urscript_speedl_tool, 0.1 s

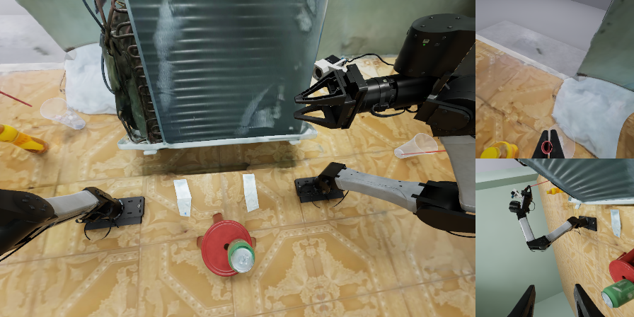R 143 280 205, -95 30 -4, 30 94 -17, 41. L -643 360 328, -45 46 76, 83 -10 55, 4. Camera 696, 7 94 33, 100 -7 0

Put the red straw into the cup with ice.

speedl(in_tool([0.000, 0.000, 0.000, 0.00, 0.00, 0.00]), a=5) # right
rq_move(141) # right
speedl(in_tool([-0.041, 0.003, 0.017, -0.04, -0.03, 0.04]), a=5) # left
rq_move(255) # left
